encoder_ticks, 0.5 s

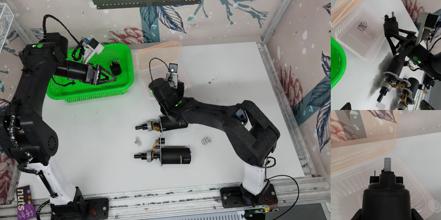R joints 42 112 70 6 45 30, 450 -63 122, 89 -14 -44, -18 -98 -5, 50. L joints 0 115 111 -76 54 26, 413 166 231, 8 -81 -58, -56 -52 65, 76. Camera -43 -7 847, 45 -3 -89, -8 -100 -1
2526,3322,2840,2115,2558,2391,50,2044,3358,3312,1179,2661,2349,76

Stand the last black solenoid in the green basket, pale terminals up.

2563,3297,2846,2208,2583,2337,7,2044,3358,3312,1179,2661,2349,76
